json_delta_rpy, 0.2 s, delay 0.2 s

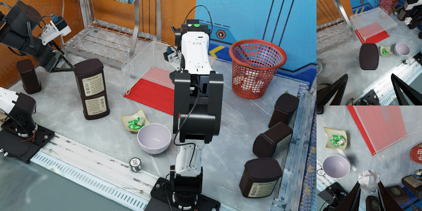R 255 -190 192, 23 12 -97, 86 -49 14, 34. L 135 179 270, 60 -40 -70, -54 -84 2, 94. Camera -437 -434 807, 66 32 -68, 44 -90 0

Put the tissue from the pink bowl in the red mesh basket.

{"right": {"position": {"x": 20.8, "y": -9.3, "z": 9.1}, "rotation": {"roll": 1.4, "pitch": -1.6, "yaw": -4.9}, "grip": 0.00}, "left": {"position": {"x": -0.6, "y": 0.0, "z": 0.0}, "grip": 1.00}}
